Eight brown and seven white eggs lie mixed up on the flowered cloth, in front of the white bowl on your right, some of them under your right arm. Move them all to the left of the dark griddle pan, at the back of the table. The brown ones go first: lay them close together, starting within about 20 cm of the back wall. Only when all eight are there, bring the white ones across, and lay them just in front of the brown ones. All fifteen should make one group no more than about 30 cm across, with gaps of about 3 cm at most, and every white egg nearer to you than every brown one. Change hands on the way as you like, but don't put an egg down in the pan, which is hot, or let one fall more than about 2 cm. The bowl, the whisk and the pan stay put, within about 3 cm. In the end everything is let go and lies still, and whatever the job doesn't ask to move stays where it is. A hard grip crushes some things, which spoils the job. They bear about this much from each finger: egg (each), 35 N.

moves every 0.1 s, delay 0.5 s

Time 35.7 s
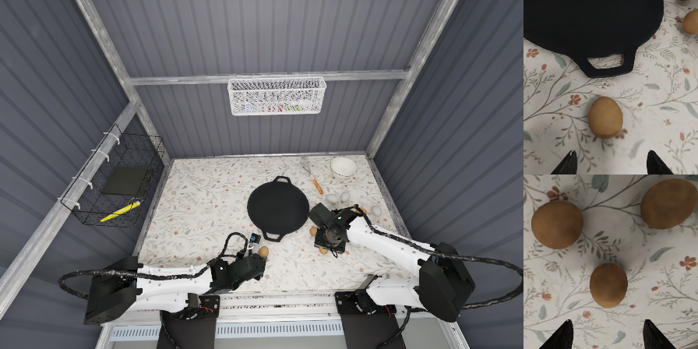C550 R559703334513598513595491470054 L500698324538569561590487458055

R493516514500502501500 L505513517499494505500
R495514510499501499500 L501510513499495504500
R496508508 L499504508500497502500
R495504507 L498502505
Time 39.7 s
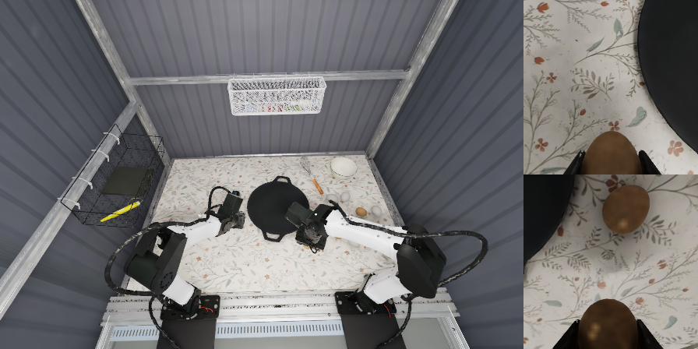C550 R542701337512599512592494462041 L473705370505582557599505485041

R475503497501503500500 L485487547506502497500
R475504497501503500500 L485487546506502498500
R475504496501503500500 L484489545505502498500
R476504496501503500500 L484490544505502498500
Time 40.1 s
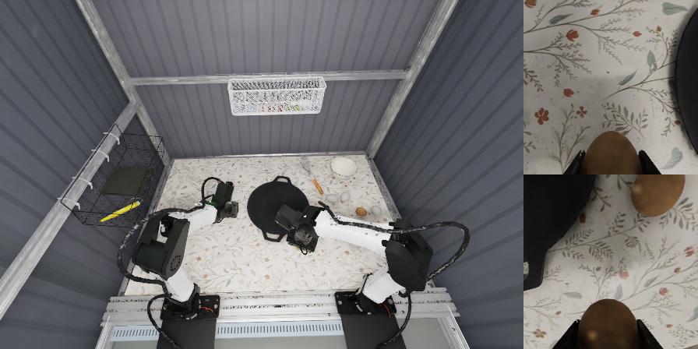C550 R533702336511599512592495460041 L465704383503582557599504488041

R476503496501503500500 L483491543504501498500
R476503497501503500500 L482491542504501499500
R477504496501503500500 L482491542503501499500
R477504495501503499500 L481492541503501499500
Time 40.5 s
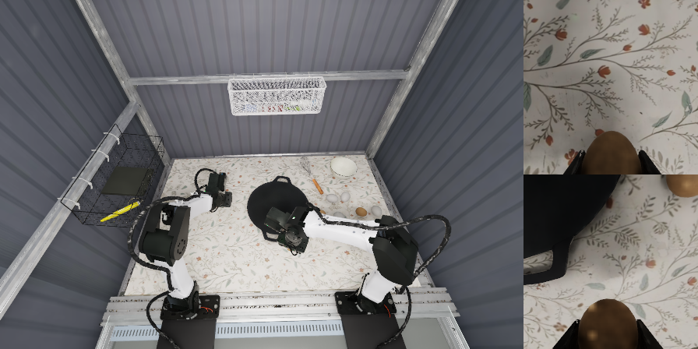C550 R525703336509599512591496459041 L457703396502581559600504492041

R478505495501503499500 L481492541503501499500
R478505495501503498500 L480493540503501499500
R480506495500503497500 L481493540503501499500
R481508494500502496500 L481493541503501498500
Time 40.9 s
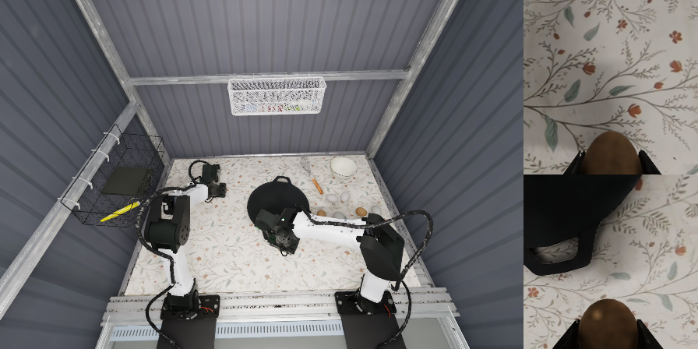C550 R518703335508599513590498457041 L450703407501580560600504494041

R482510493499502494500 L481494541502500498500
R486514493499502493500 L481496540
R488516493499502493500 L482499537501500499500
R497514494499502494500 L489499525
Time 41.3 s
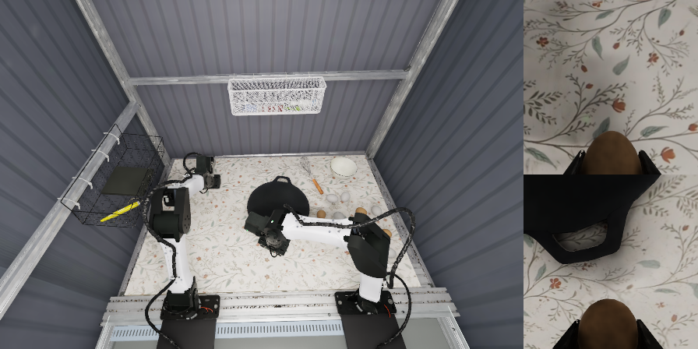C550 R508704335506599513589500455041 L441703420498580560600504498041

R501514494499501494500 L492504521
R503513495499501494500 L495506518500501499500
R502514495499500494500 L495506521
R502513495499500495500 L495505519
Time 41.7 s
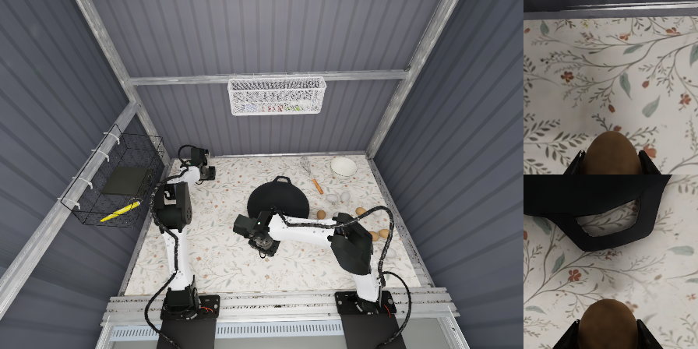C550 R499707335508599513588499453041 L433703433497579561600503501041

R503511494500500495500 L497504514
R503509494500500496500 L498502513503501499500
R503508494500499496500 L500500512503502499500
R504508495500499496500 L501500513504502499500
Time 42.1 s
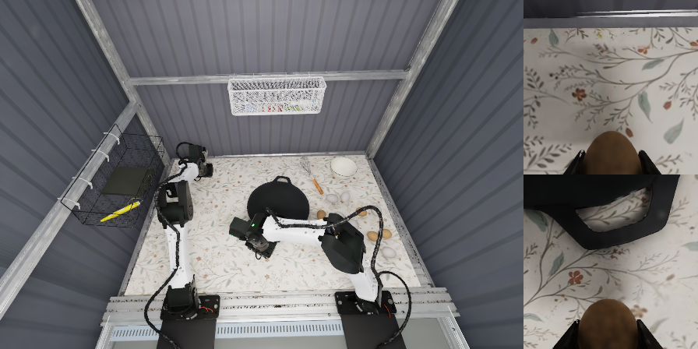C550 R498711335511599511588496452041 L428706439496580559600503503041

R504508495500499496500 L501500513504502499500
R504509495500499496500 L500501513504502499500
R504509495500499496500 L500499513504502499500
R504508496500499496500 L500498511504502499500
